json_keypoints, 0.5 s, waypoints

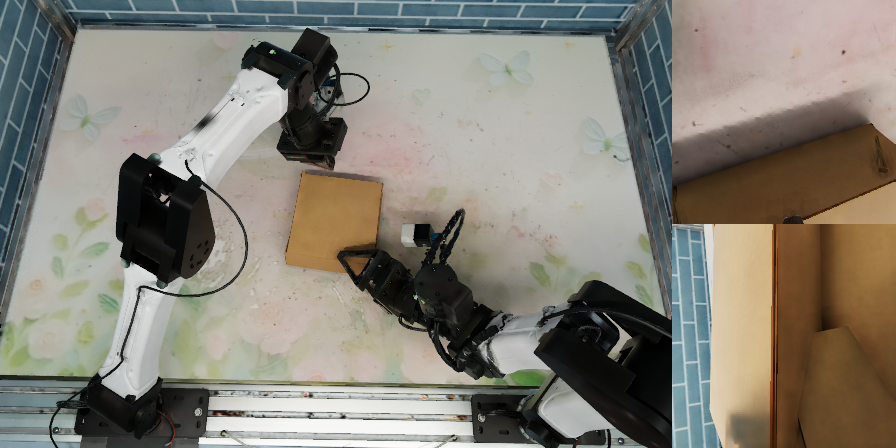R 228 -22 49, 53 75 -40, -11 -41 -91, 81. L 405 24 74, -9 -35 -93, -19 -91 36, 0. Camera 0 9 839, 36 0 -93, 2 -100 0
{"right": {"points": [164.4, -111.7, 96.9, 233.5, -1.4, 94.4, 222.6, -43.0, 2.9]}, "left": {"points": [415.2, 65.3, 186.1, 403.0, 14.6, 77.5, 406.9, 32.8, 70.4]}}

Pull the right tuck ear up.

{"right": {"points": [164.5, -113.1, 96.5, 233.3, -2.3, 95.7, 222.4, -43.1, 2.9]}, "left": {"points": [406.4, 63.7, 184.8, 397.7, 14.3, 75.3, 400.2, 32.9, 68.6]}}
